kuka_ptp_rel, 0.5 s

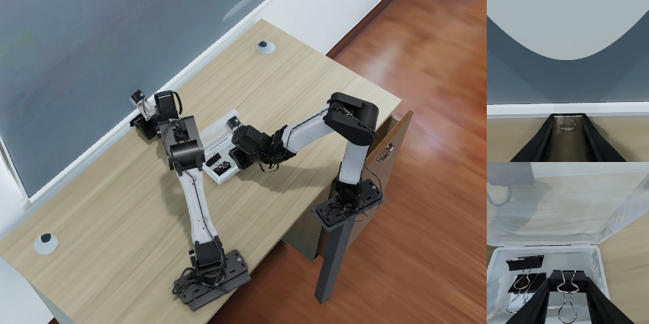R joints 45 90 37 3 25 25, 305 -29 48, 70 10 -70, 17 -99 2, 49. L joints -14 135 84 12 -27 -20, 585 169 13, 78 29 -56, 34 -94 -1, 40. Camera -615 488 1553, 48 -28 -83, -50 -86 0

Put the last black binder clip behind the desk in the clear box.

R: PTP_REL {A1 0.22, A2 -0.49, A3 0.10, A4 -0.63, A5 0.14, A6 0.19}
R: GRIP(64.6)
L: PTP_REL {A1 -0.06, A2 -0.52, A3 -0.30, A4 -0.32, A5 -0.04, A6 -0.58}
L: GRIP(0.0)
